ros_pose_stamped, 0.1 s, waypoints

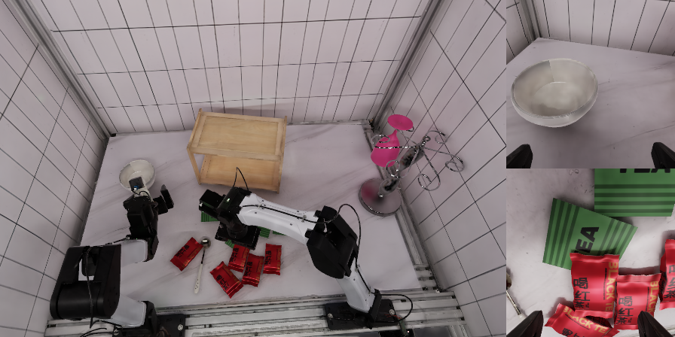R 218 38 82, -2 0 -100, -34 -94 1, 74. L 399 328 105, 92 18 -35, 21 -98 7, 92. Camera -99 10 948, 56 -3 -83, -7 -100 -1
right_pose: {position: {x: 0.2183, y: 0.0379, z: 0.0823}, orientation: {x: 0.985, y: -0.173, z: -0.010, w: 0.003}}
right_gripper: {position: 0.0744}
left_pose: {position: {x: 0.3994, y: 0.3276, z: 0.1051}, orientation: {x: -0.814, y: -0.106, z: -0.570, w: 0.033}}
left_gripper: {position: 0.0918}

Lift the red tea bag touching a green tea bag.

right_pose: {position: {x: 0.2204, y: 0.0398, z: 0.0803}, orientation: {x: 0.985, y: -0.173, z: -0.005, w: 0.001}}
right_gripper: {position: 0.0741}
